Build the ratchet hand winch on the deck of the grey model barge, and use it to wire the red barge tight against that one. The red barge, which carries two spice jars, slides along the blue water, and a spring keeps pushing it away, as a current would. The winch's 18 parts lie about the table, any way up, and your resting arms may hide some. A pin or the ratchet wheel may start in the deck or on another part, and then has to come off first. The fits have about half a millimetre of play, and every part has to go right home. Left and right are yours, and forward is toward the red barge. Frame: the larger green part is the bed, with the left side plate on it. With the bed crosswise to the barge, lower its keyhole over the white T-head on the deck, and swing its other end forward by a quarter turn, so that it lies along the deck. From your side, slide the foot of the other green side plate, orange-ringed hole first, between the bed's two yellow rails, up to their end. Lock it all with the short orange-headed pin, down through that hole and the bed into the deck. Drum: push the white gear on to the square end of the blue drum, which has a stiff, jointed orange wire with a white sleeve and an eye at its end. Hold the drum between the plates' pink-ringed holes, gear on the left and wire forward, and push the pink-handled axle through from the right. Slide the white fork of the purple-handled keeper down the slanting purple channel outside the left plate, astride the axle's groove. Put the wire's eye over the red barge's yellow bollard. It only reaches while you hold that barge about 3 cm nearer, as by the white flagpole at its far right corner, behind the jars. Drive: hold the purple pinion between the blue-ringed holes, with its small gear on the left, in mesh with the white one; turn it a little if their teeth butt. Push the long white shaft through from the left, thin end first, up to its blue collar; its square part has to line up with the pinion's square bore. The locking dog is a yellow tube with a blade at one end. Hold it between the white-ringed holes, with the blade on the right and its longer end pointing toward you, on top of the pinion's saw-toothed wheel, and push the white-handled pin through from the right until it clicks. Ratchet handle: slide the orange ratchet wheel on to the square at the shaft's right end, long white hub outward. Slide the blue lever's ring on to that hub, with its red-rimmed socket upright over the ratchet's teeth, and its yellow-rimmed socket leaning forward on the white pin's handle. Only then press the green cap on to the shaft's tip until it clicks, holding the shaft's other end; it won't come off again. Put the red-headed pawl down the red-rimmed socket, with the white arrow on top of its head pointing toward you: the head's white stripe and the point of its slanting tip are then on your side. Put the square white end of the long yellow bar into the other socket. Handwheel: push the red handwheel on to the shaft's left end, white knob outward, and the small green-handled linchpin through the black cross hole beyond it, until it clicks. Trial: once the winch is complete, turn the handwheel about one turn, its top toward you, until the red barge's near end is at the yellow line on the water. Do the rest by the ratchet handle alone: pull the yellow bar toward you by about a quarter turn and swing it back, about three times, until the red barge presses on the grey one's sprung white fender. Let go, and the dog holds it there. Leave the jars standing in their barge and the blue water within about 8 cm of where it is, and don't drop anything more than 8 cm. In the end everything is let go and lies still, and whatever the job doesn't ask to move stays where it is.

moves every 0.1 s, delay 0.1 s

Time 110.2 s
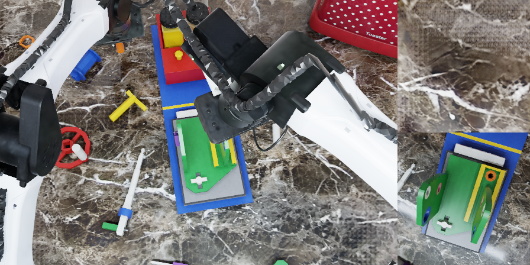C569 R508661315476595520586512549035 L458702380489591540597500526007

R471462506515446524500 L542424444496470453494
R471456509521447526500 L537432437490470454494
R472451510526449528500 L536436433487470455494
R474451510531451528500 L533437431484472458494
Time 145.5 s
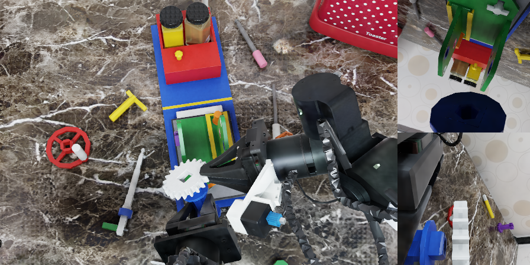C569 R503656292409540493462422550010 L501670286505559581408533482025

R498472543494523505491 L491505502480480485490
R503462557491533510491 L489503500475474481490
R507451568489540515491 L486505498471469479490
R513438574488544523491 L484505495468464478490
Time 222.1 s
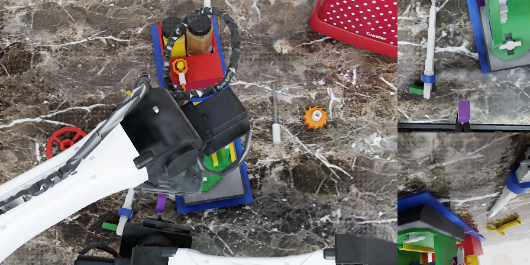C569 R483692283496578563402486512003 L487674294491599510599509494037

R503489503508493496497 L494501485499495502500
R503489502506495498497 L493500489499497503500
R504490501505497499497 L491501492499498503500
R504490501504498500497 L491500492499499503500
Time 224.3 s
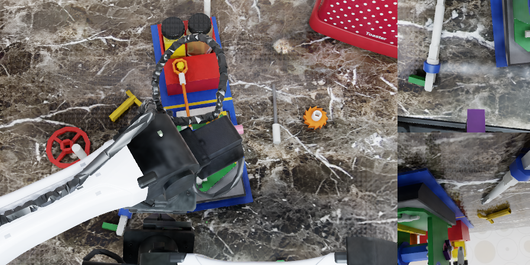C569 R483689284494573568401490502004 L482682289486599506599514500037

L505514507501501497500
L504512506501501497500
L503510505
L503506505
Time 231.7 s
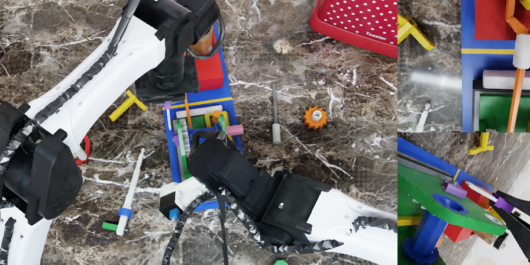C569 R502680313465564568446427541031 L484692335494600500599506516011

R495499502500499506500 L508484497504499494490
R495499502500499506500 L508484500504499494490
R496498502500499505500 L508484499503499494490
R496498501500499504500 L507484499503499494490
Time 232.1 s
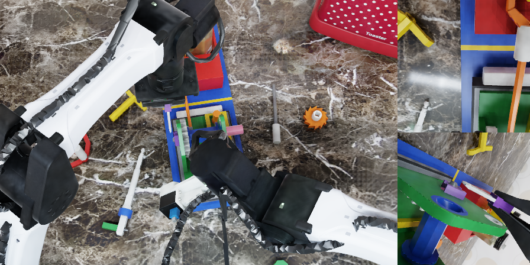C569 R502680313464563568447425541031 L485692335495600501599505516011

R497498501 L506484499503499494490
L506486499502500495490
L504490498501500497490
L503497499
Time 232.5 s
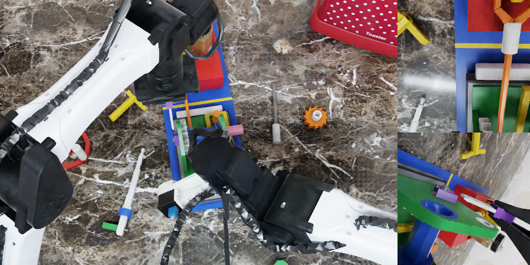C569 R501680313461562568450424540031 L486688335499600504599500517011

hold
hold
hold
hold
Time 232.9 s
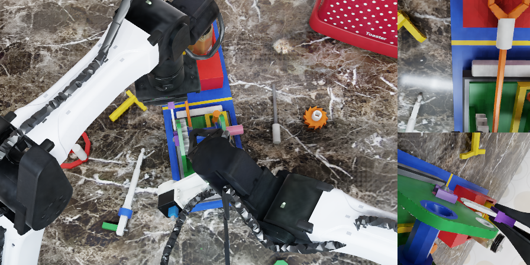C569 R501680313461562568450424540031 L487687334500600504599499517011

hold
L498502500
L498503500
L499503500
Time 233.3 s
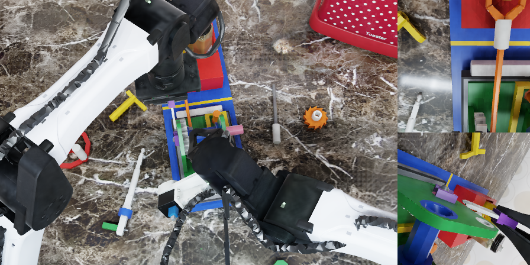C569 R501680313461562568450424540031 L487687334500600504599499517011

L499503500
L499503500
L501505499
L502506498499500499490
L503507497
L504509495
L503508495
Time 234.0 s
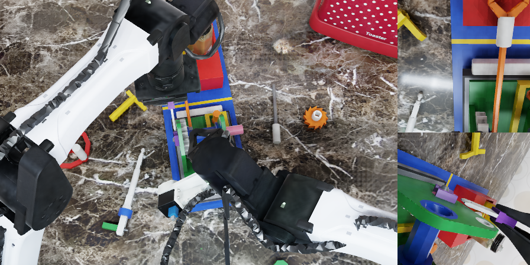C569 R501680313461562568450424540031 L486687334500600503599500517011

L503506495
L503504496
L503502497
L503500496
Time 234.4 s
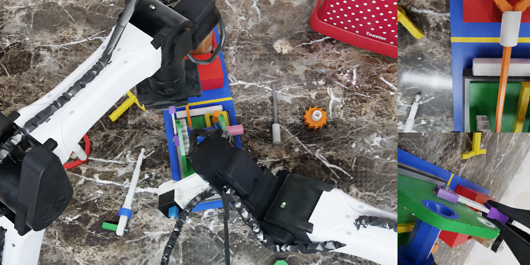C569 R501680313461562568450424541031 L487690333500600502599500517011

L502500495
L502501495
L503502495
L503502494
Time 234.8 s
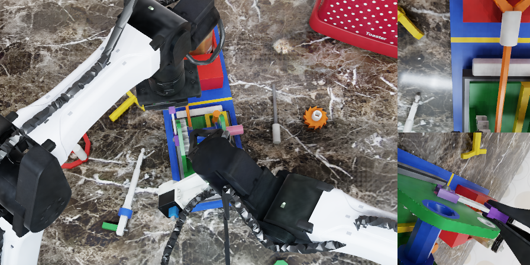C569 R501680313461562568449424541031 L487690333500600503599499517011

L504503493
L503504492
L503505491
L504505491
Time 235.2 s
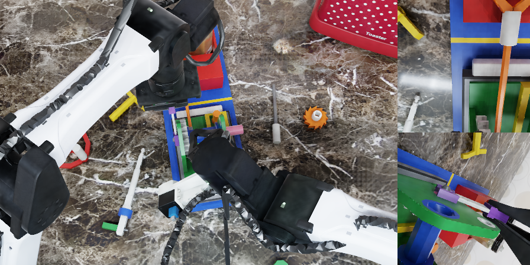C569 R501680313461562568449424541031 L487690333501600504598499517011

L503505492
L502504495
L501502497
L501501498
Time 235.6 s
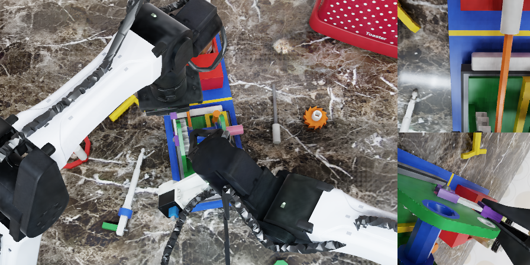C569 R501680313461562568449424541031 L487691331500600502599499517011

L501500498
hold
L500497500
L499497501
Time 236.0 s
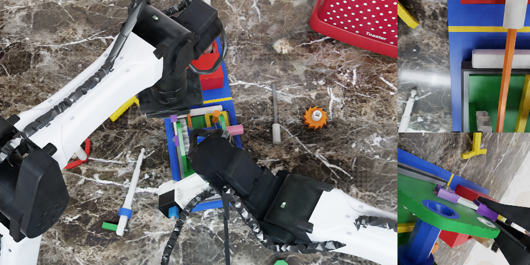C569 R501680313461562568449424541031 L488692330500600501599500517011

L499497501
L499497501
L499497501
L499498501
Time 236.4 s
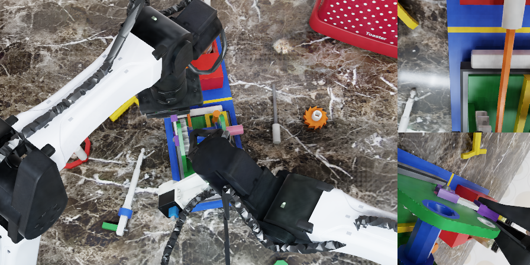C569 R501680313461562568449424541031 L488692330501600502599499517011

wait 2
L500500499499500500490
L501502497
L502503494
L502505493498500500490
L502506491
L502506490496500501490
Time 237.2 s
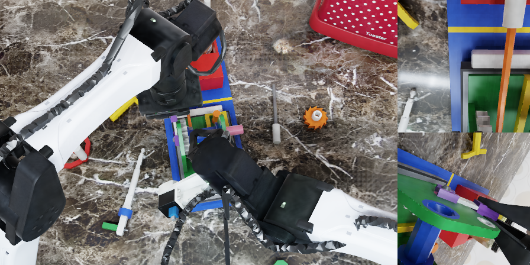C569 R501680313461562568449424541031 L488692330501600503599499517011

L502505491496500501490
L501504493497500500490
L501504493497500500490
L501504493497501500490
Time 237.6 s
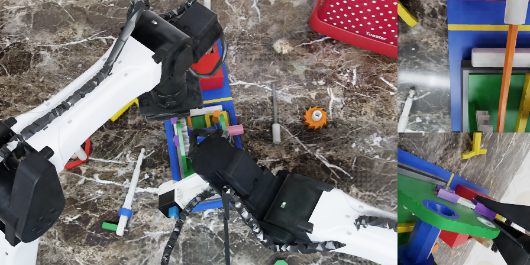C569 R501680313461562568449424541031 L488692329501600503598499517011

L501504493496501501490
L501504493496501501490
L501504493496501501490
L501504493497501501490
L500504494497500501490
L500504494497500501490
L500504494497500501490
L500504494497500501490
L500503494497500501490
L500504494497500501490
L500503494497500501490
L500503495497501501490
L500503495497501501490
L500503495497501501490
L500503495
L500503495
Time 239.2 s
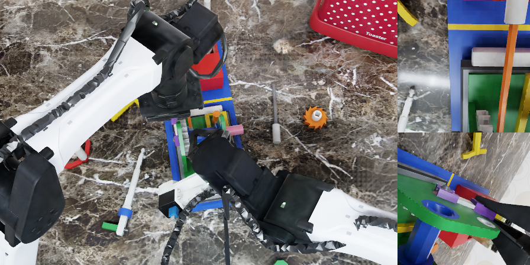C569 R501680313461562568449424541031 L488692329501600503598499517011

L500503496
L500503496
L500503496
L500503496
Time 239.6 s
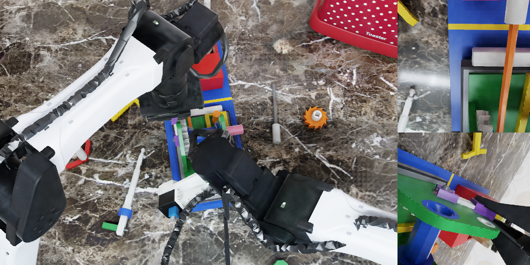C569 R501680313461562568449424541031 L488692329500600502598499517011

L500503496
L500503496
R503497497499500499500 L500501499499500500528
R507495495499500498500 L500500502501500500528
R510488490 L499498504502500500521
R512480486 L502497506
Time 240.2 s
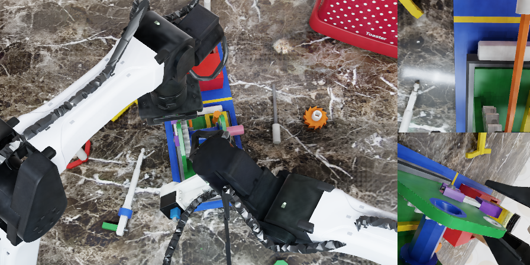C569 R502680312462564567448425541031 L487692327498600500598502517037

R514482484501500502500 L501492505502500499500
R516488483501500503500 L500487504
R515502485 L499476503502501499500
R514513487 L498469505503502499500
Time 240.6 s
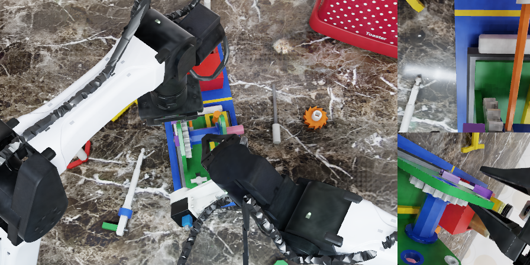C569 R506675309460562568450423540031 L487691325498600497599503517037

R509514491 L496456507507507497500
R506511493 L494445511511511494500
R502501497502501502500 L483445506514516493500
R499495499503501503500 L473444498516519491500
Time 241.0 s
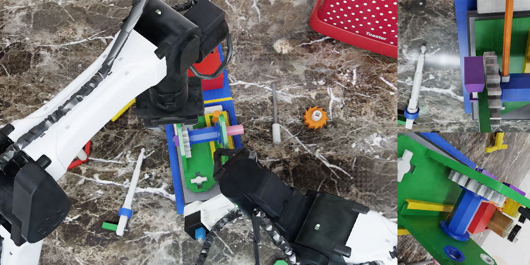C569 R511682305462565566447427542031 L488682320498599490600502508037

R497492501503501503500 L462463486514519494500
R497492500503501503500 L457482480512518496500
R497493500502501503500 L462511487511514498500
R497493500502501503500 L472529498512511497500
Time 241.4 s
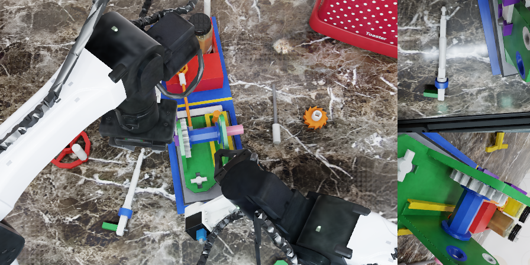C569 R511682305462565566447426542031 L476675305498599486599500488037

R498494500502501502500 L486539515515507495500
R499496501 L496542527518503492500
R500498501 L503537536520501491500
L505532538521499491500
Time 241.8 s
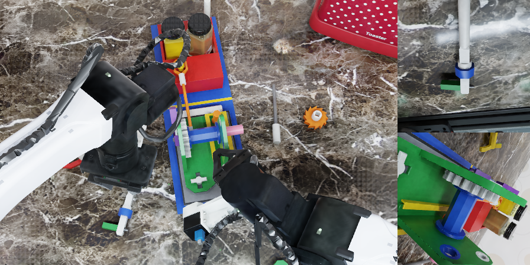C569 R510680305461563567449424541031 L467690294492597477598504479037

L506521539521499492500
L504514536520498493500
L505505537519498493500
L505499538519498493500
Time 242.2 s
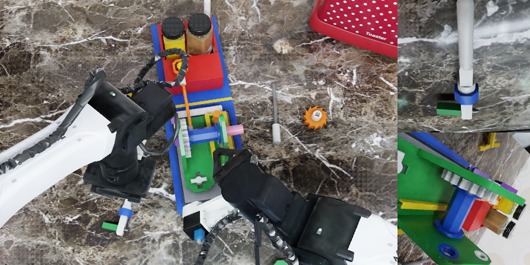C569 R510680305461562568449424540031 L466700293492597477598503478037

L505495539519498493500
L505494538519498494500
L504494537518498494500
L504494536518498494500
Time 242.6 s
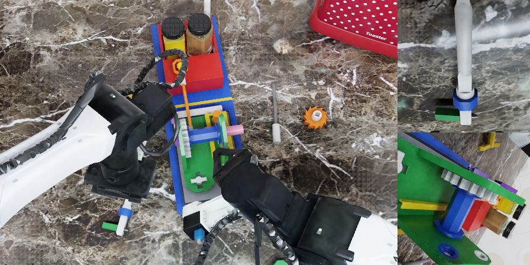C569 R510680305461562568449424540031 L466700293493597478598502479037

L504494533517498495500
L505496527514499496500
L505499520510500497500
L505501514507500498500
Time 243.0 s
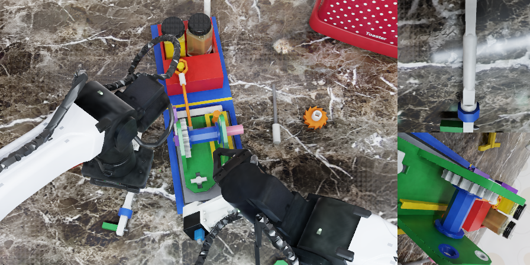C569 R510680305461562568449424540031 L466699299497599488598501481037

L504501509504500498500
L503501505
L502500501
hold
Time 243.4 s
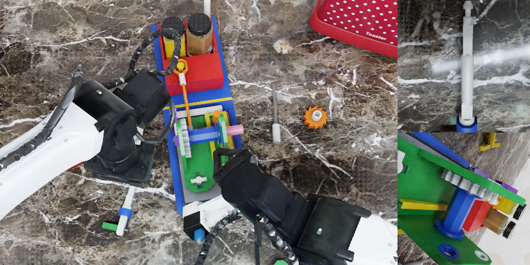C569 R510680305461562568449424540031 L468699302499600493598500480037

hold
hold
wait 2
L502506501500500497490
L505511503501501494490
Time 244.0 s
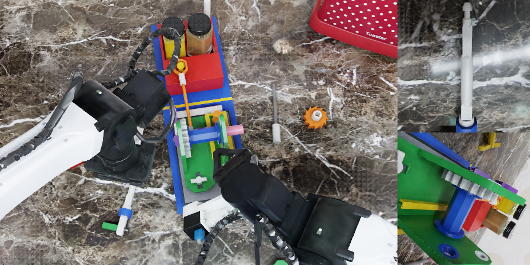C569 R510680305461562568449424540031 L468699302499600493598500480036

L504520503501500492494
L505524504502500490500
L505525503502500492500
L507523503502500494500
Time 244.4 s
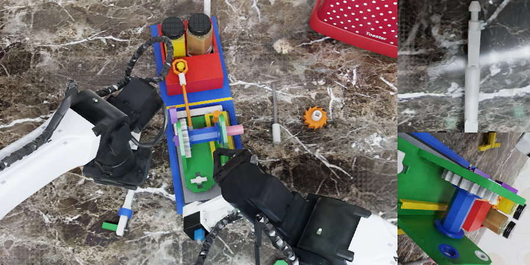C569 R510680305461562568449424540031 L466706302502600492598496481028

L509519503502501495500
L508518502501501497500
L506517499
L505516496498501499500
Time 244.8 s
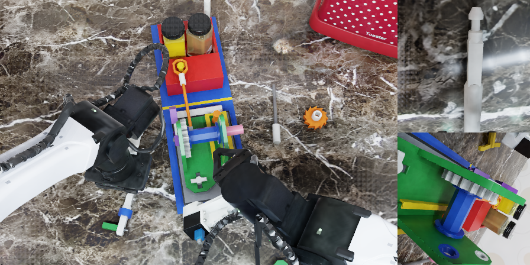C569 R510680305461562568449424540031 L467711302505600495598494481028

L504513496
L504510497
L504507498
L504507497
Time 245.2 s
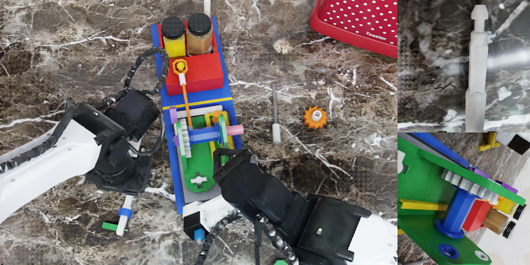C569 R510680305461562568449424540031 L466713302505600494598494481028

L503507497
L503505497
L502503498
L501501498
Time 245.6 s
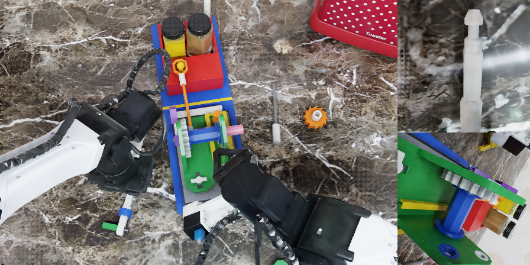C569 R510680305461562568449424540031 L467714302506600493598493481028

hold
hold
hold
L500500500500500501471
L500500500500500501471
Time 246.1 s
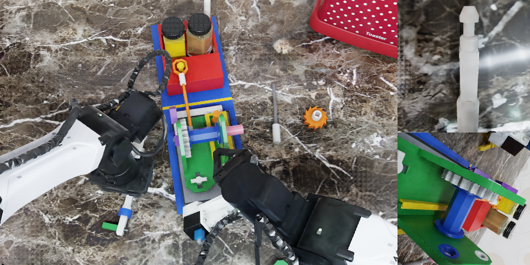C569 R510680305461562568449424540031 L468715301506600493598492481020

L499500500500500500489
L499500500500500500489
L499500500500500500489
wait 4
R499501494498499504495 L497493497498500502490
R499502488496499508495 L495486494497500503490
R500504479492497513500 L490472491496500503490
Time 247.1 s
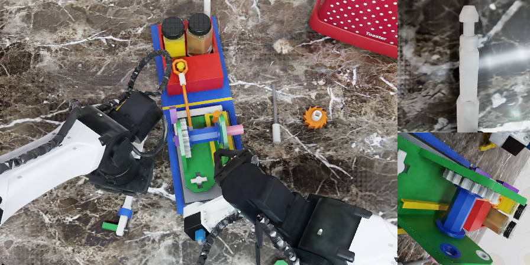C569 R511681304461563567449424541028 L467715301506600492598493481011

R498504473489496517500 L487458491497501503490
R494496472485494521500 L474445485
R490488473482492524500 L462437478501503500490
R484468480480491527500 L451439466502510502490
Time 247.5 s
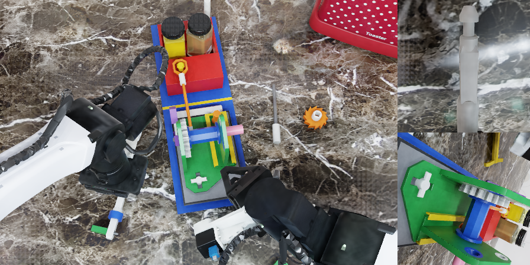C569 R512682297449562559459422546026 L463705298504599490598494480011

R482454485478490528500 L448444457502517505490
R479443480478489530500 L459456457504531509490
R476431472478487533500 L468466461505541513490
R477433458478483533500 L480475471507548515490
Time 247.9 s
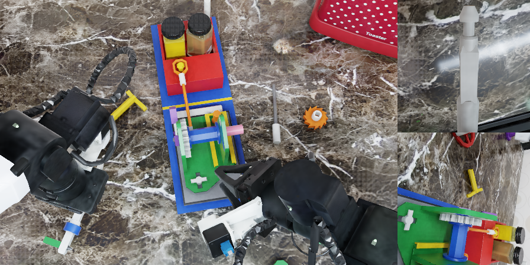C569 R509669294428554544477422558026 L452687288502600496593496464011

R478439450478481532500 L489478479508551515490
R481457458481482527500 L494478489510551514490
R481470468484483523500 L498476495511550513490
R483492486489488516500 L502474499513550512490
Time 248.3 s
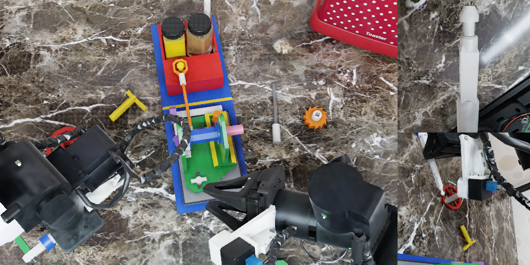C569 R504654282409535524490428568026 L450683280489599504562510422011

R485511499493492510500 L505473500514550512490
R489518507496496506500 L507473500514550512490
R491519511498498504500 L509472501514549512490
R494512509499499504500 L511471501515548512490
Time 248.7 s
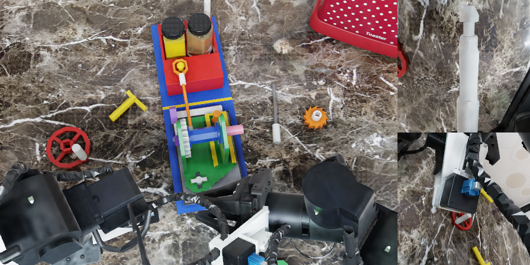C569 R500660281406531514489433573026 L454678278485597521512523403011

R496506507500499504500 L513469501516548511490
R497500504500499504500 L516467499517548511490
R497499503 L518465499518548511490
R497498502 L521462496519548510490
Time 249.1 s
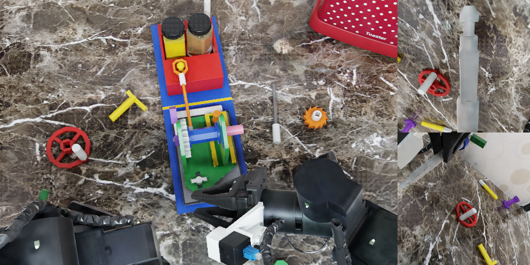C569 R500664283406530514489434574026 L461671275491592539460532414011

R497498502 L523460495520547509490
R498498501 L528454490522546507490
R498499501 L532450486522545504490
R498499501 L540441479520540496490
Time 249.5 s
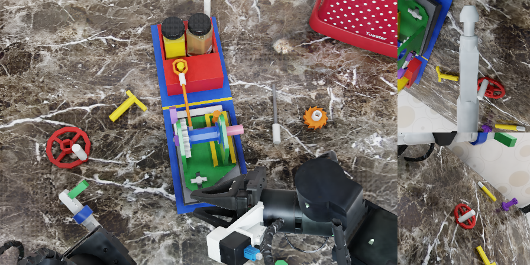C569 R500664283405529513490433574026 L471661269509584553421539452011

R499500501 L545435475517534490490
L552443478513525485490
L557457483510517483490
L546498501511511493490
